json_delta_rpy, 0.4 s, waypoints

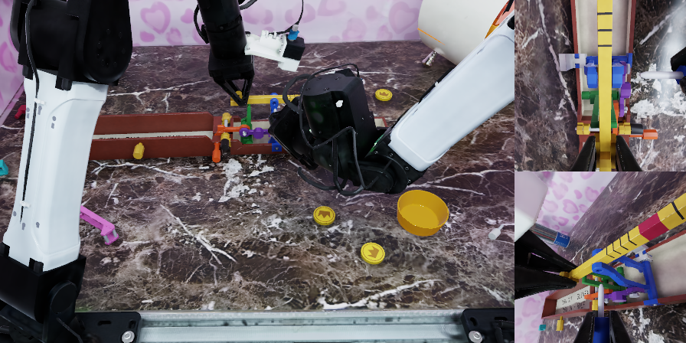R 322 19 98, 82 45 -35, -1 -61 -80, 12. L 382 80 107, -1 -15 -99, -100 -2 1, 18. Camera -219 45 540, 70 1 -72, 0 -100 -2

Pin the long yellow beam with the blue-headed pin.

{"right": {"position": {"x": 0.1, "y": 0.1, "z": 0.2}, "rotation": {"roll": 0.1, "pitch": 0.0, "yaw": 0.0}, "grip": 0.07}, "left": {"position": {"x": 0.1, "y": -0.1, "z": -1.8}, "rotation": {"roll": -0.1, "pitch": -0.1, "yaw": 0.0}, "grip": 0.13}}
